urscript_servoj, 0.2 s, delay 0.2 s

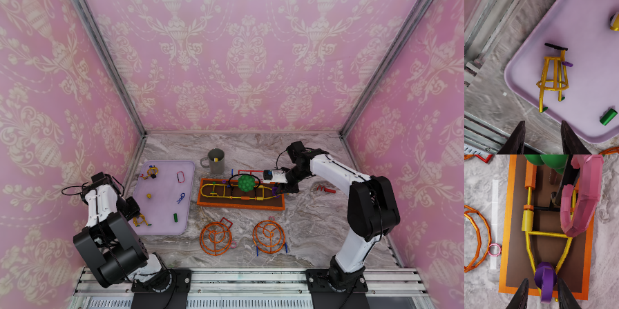R joints 18 103 75 -53 -25 -72, 321 -131 99, 0 44 -90, 100 1 0, 31. L joints 38 82 56 -62 1 -4, 191 446 98, 4 1 -100, 66 -75 2, 37. Camera -120 58 882, 63 0 -78, 0 -100 0
servoj([0.3221, 1.8030, 1.3043, -0.9216, -0.4323, -1.2575]) # right
rq_move(172) # right
servoj([0.6566, 1.4294, 0.9725, -1.0743, 0.0229, -0.0696]) # left
rq_move(153) # left

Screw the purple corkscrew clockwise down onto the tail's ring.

servoj([0.3276, 1.8037, 1.3082, -0.9196, -0.4023, -1.2466]) # right
rq_move(175) # right
